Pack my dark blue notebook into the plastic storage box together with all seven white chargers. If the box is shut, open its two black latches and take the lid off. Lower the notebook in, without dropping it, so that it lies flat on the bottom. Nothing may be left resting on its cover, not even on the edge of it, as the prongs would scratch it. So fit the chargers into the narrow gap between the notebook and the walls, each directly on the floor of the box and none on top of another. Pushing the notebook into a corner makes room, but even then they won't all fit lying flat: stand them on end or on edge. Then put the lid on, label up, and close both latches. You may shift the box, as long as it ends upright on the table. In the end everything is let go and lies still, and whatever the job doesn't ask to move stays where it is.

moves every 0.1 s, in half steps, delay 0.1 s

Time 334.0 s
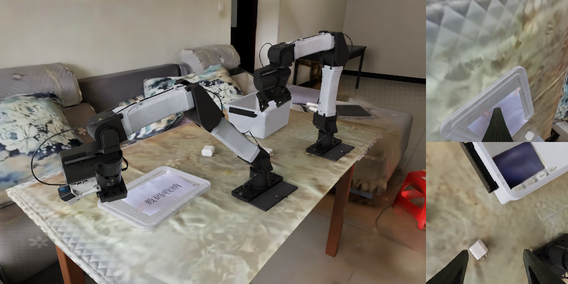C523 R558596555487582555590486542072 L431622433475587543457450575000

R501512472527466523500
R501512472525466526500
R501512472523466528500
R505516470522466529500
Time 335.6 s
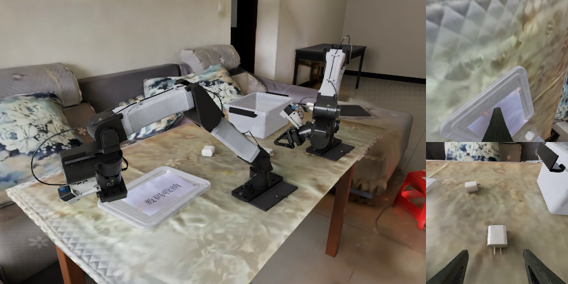C523 R564622535422545543551505586072 L431622433475587543457450575000

R494526510513498498500
R490524512513498498500
R488522514514498496500
R491518516515498495500
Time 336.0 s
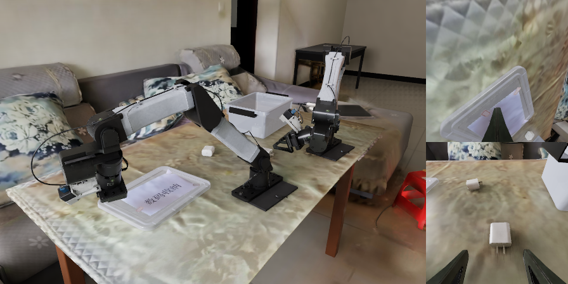C523 R563625535421544542549507587072 L431622433475587543457450575000

R491518516515498495500
R490520515514498496500
R489520517515500495500
R493516515515500495500
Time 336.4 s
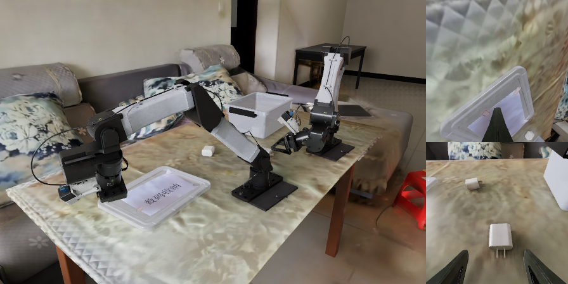C523 R561627536420544542549506587072 L431622433475587543457450575000

R497512513514498493500
R498512512512498495500
R498510512511500496500
R498508509510500495500
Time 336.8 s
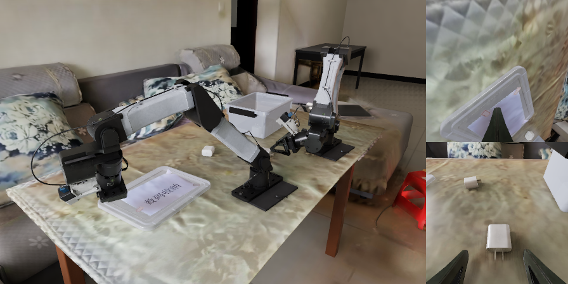C523 R561628537421544542549504587072 L431622433475587543457450575000

R498508509508500497500
R498508509508500497500
R498508509508500497500
R498508509508500497500
